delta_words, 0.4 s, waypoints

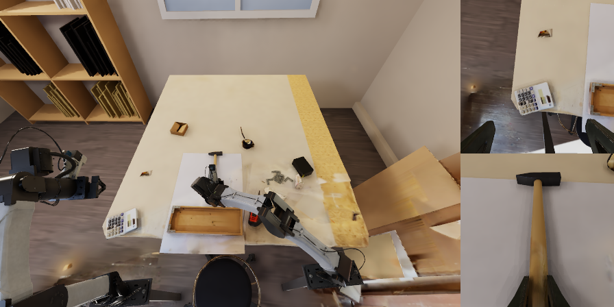R -97 843 494, -2 57 82, 100 -1 3, 20. L -486 554 298, -4 88 48, 100 1 7, 92. Camera 860, -1 78 62, 100 2 0

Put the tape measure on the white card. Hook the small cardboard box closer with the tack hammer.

R left 2 up 13 tipleft 1 open 72 L right 40 down 24 away 17 tipaway 4 cw 1
